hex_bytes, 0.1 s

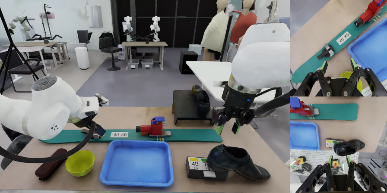R 286 369 438, -5 100 1, 100 5 7, 50. L -220 479 565, 18 88 44, 84 10 -54, 82. Camera 590, 0 47 88, 100 0 0

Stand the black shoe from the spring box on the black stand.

82284482C85B80C9FC76E800800800800800800000
